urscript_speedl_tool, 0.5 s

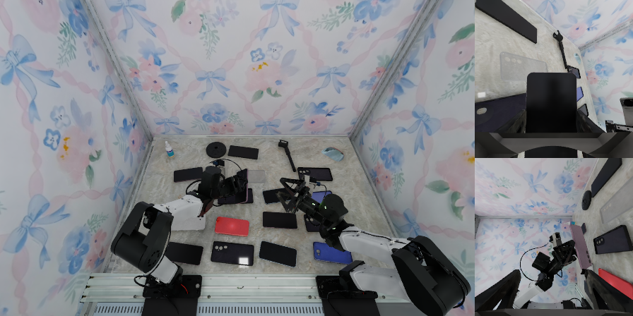R 160 677 404, -76 0 64, 0 100 -1, 91. L 9 759 478, 67 48 57, 67 -72 -18, 68. Camera 885, 0 78 63, 100 0 0

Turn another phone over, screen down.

speedl(in_tool([0.000, 0.000, 0.000, 0.00, 0.00, 0.00]), a=5) # right
rq_move(0) # right
speedl(in_tool([-0.060, 0.114, -0.009, -0.62, 0.05, -0.95]), a=5) # left
rq_move(179) # left
